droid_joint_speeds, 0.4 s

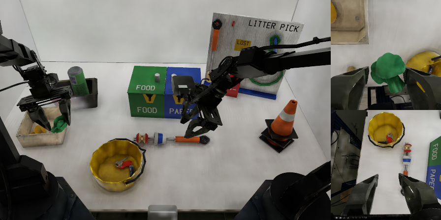R joints 28 -9 44 38 49 -92, 210 -58 172, -7 50 -86, 99 12 -1, 47. L joints 15 9 32 -10 66 10, 269 329 122, -24 -22 -95, 19 -97 17, 55. Camera -257 -6 697, 72 1 -70, 1 -100 0

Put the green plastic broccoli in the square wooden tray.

[0.00, 0.00, 0.00, 0.00, 0.00, 0.00, 0.28, 0.23, 0.18, -0.27, -0.04, 0.06, -0.15, 0.24]
